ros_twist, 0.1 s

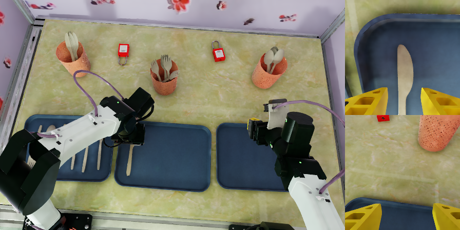R 337 -289 116, 73 12 -68, 16 -99 0, 52. L 274 115 31, 0 -1 -100, 1 -100 1, 33. Camera 57 -23 879, 34 1 -94, 7 -100 1

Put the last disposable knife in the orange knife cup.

right_twist: {linear: {x: 0.000, y: 0.000, z: 0.000}, angular: {x: 0.00, y: 0.00, z: 0.00}}
right_gripper: {position: 0.053}
left_twist: {linear: {x: 0.000, y: -0.001, z: -0.015}, angular: {x: 0.00, y: 0.00, z: 0.00}}
left_gripper: {position: 0.032}
